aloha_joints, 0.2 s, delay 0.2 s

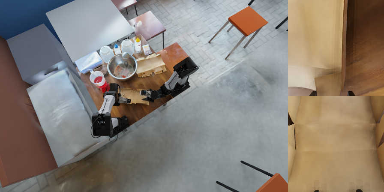R joints 89 91 17 29 27 24, 84 -1 16, 47 62 -63, 80 -60 -1, 41. L joints -33 73 33 -44 0 97, 168 201 30, 11 -7 -99, -76 64 -13, 34. Camera -205 188 1128, 25 -17 -95, -55 -84 0
[-0.575, 1.267, 0.583, -0.760, 0.001, 1.691, 0.36, 1.549, 1.587, 0.300, 0.504, 0.471, 0.423, 0.43]

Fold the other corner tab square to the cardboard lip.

[-0.570, 1.277, 0.581, -0.746, 0.022, 1.701, 0.37, 1.550, 1.590, 0.295, 0.486, 0.466, 0.417, 0.43]
